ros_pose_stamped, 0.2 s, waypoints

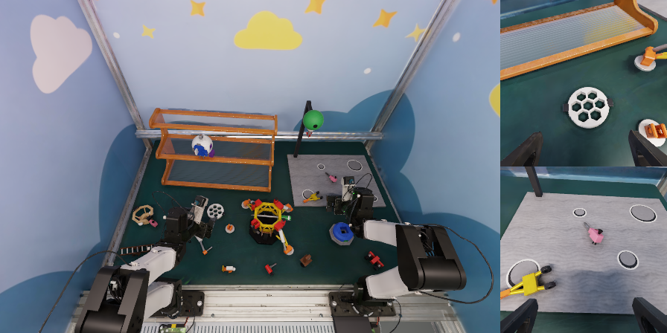R 372 -311 79, 83 -1 -56, 2 -100 5, 93. L 288 229 72, 78 -34 -53, -42 -91 -3, 84. Camera -138 74 882, 64 -2 -77, 0 -100 2
right_pose: {position: {x: 0.3718, y: -0.3112, z: 0.0791}, orientation: {x: 0.882, y: 0.021, z: 0.470, w: 0.017}}
right_gripper: {position: 0.0927}
left_pose: {position: {x: 0.2881, y: 0.2289, z: 0.0721}, orientation: {x: 0.852, y: -0.197, z: 0.476, w: 0.090}}
left_gripper: {position: 0.0840}

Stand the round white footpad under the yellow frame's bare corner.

left_pose: {position: {x: 0.2526, y: 0.1763, z: 0.0686}, orientation: {x: 0.815, y: -0.319, z: 0.457, w: 0.161}}
left_gripper: {position: 0.0580}
